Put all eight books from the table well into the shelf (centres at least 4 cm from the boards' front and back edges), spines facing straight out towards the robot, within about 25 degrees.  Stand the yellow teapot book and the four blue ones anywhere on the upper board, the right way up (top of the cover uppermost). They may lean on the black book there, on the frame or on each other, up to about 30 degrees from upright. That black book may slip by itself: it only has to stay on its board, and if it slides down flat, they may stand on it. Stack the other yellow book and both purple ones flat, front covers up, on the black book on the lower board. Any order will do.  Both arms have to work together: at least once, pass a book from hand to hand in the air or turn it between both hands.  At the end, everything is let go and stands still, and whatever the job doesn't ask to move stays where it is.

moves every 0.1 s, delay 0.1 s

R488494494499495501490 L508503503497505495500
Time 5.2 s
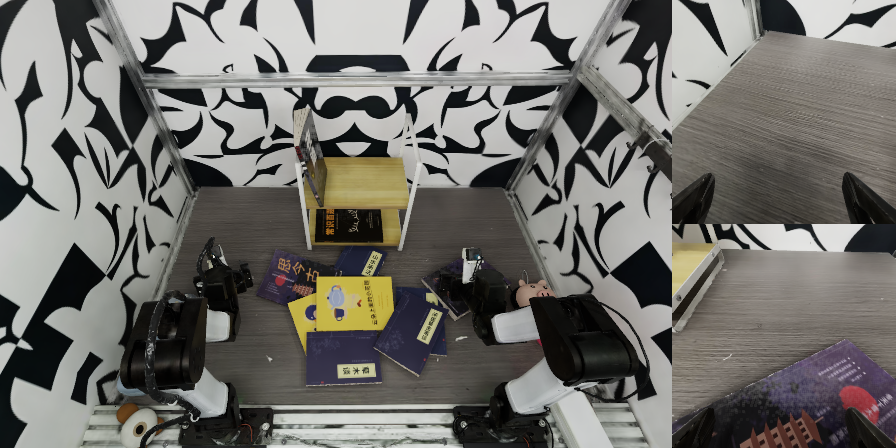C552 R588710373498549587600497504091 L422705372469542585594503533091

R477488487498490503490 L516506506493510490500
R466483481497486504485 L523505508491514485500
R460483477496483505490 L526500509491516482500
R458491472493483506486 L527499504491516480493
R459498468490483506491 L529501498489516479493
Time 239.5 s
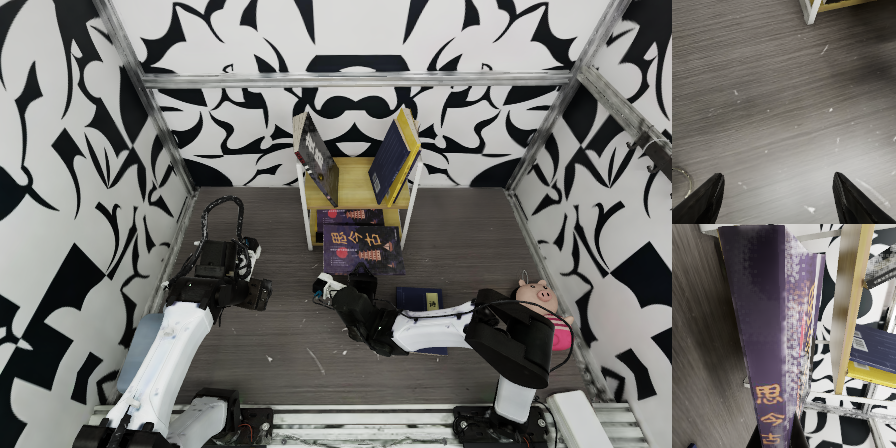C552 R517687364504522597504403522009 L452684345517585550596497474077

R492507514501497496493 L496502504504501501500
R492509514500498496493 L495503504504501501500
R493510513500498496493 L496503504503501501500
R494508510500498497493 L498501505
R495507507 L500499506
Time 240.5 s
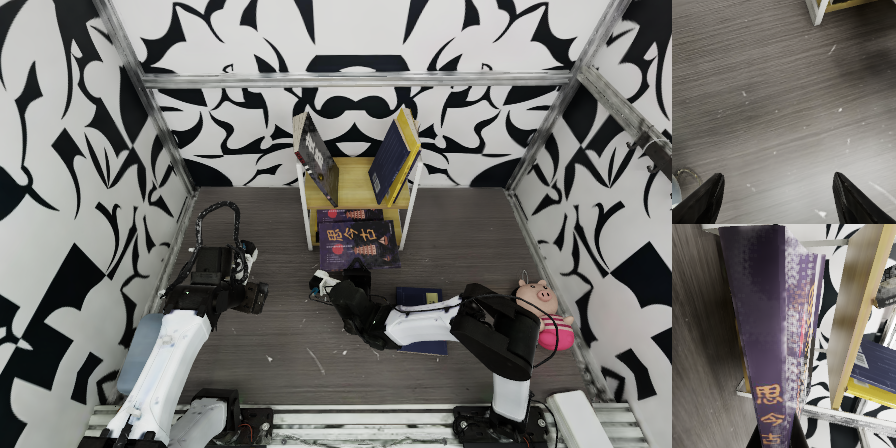C552 R515688368504522598497402522009 L449685345515583553596500473077

R498500501 L502502502
L502502500
L502501500
L502501499
hold
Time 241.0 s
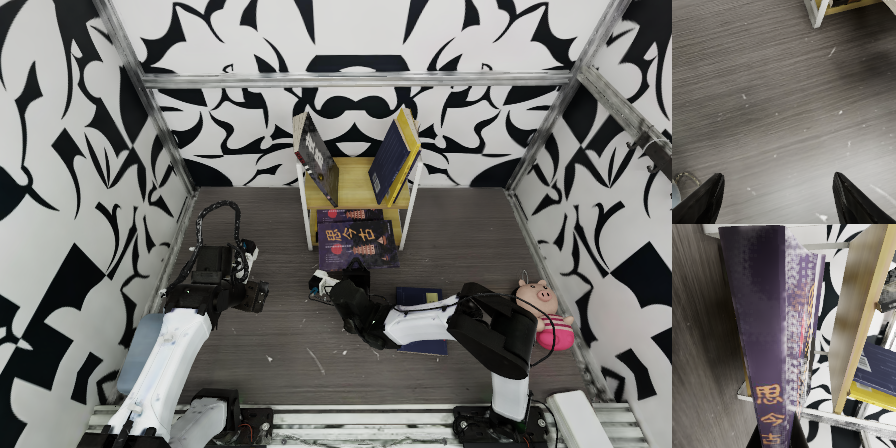C552 R514689368503522598497402522009 L450685346515583553596500473077

hold
hold
hold
R500501512
R500502524
R500503534
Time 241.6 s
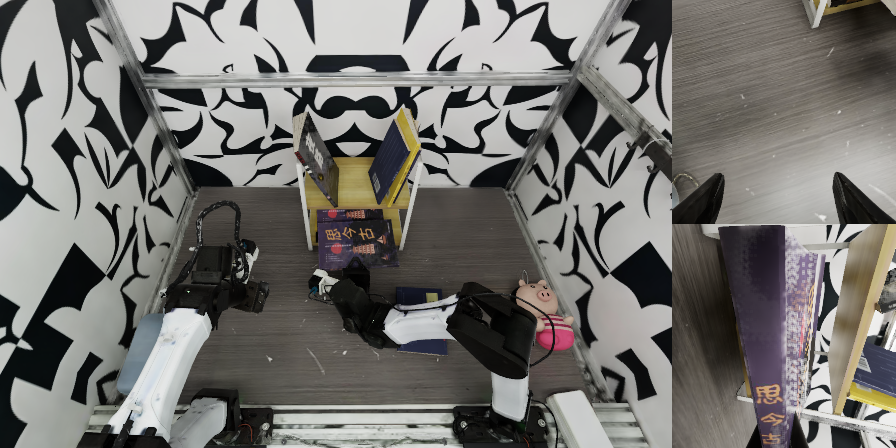C552 R514689370503522598498402522009 L450685346516583553596499473077

R500504537500499500493
R498504535
R495503534501496500493
R494502534501496500493
R494502535501496500493
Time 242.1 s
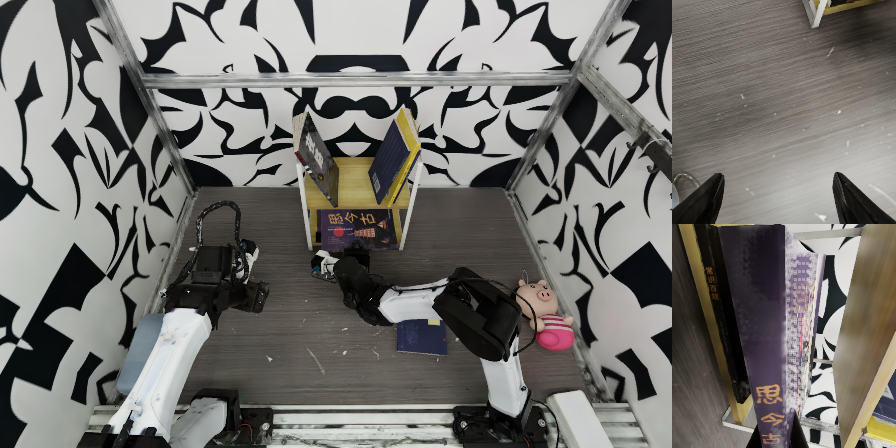C552 R515691386505522598498402522009 L450685346516583553596499473077

R495501535501496500493
R495501534501496500493
R495502532501497500493
R494503531500497500493
R494504528500497500493
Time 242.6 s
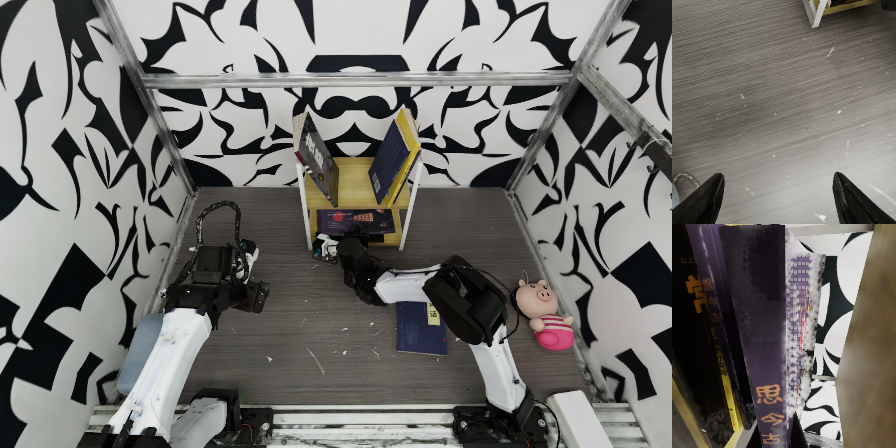C552 R515691400504521598498402521009 L450685346516583553596499473077

R496505524499497500493
R497507516498497499493
R497508513497497498493
R497508511497498498493
R497507511498498499493
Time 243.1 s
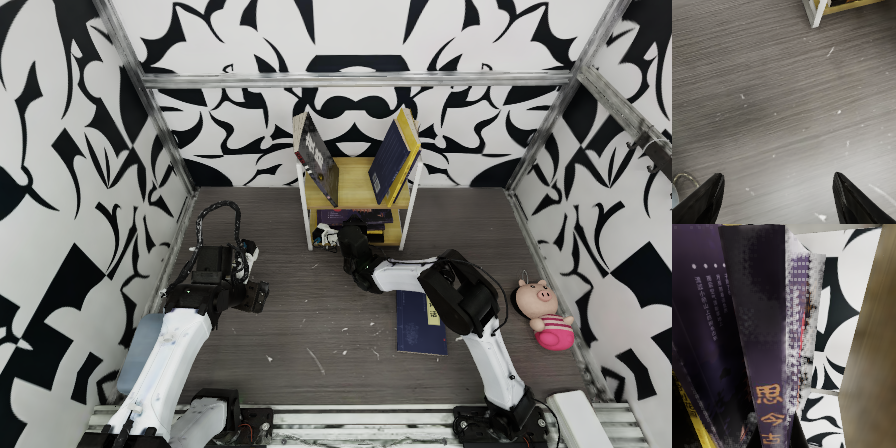C552 R514692409502520598499402521009 L450685346516583553596499473077

R498507510
R499507507498498499493
R499508506497498498493
R498509506496498498493
R498510507495499499493
